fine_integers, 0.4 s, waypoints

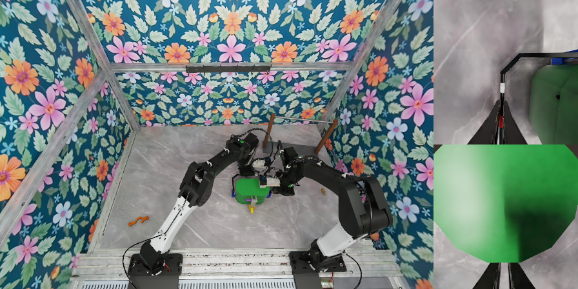R 274 -196 60, 1 27 -96, 100 -3 0, 11. L 376 -100 43, -4 -38 -92, -100 3 3, 6. Camera -114 71 888, 63 0 -78, -2 -100 -1
27365,-19649,5974,-21091,-20458,-2906,1110,37595,-9988,4268,19689,-20145,3540,579

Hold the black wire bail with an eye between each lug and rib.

27405,-18470,6067,-20992,-20410,-3051,0,37582,-10594,4230,19620,-20125,3586,0
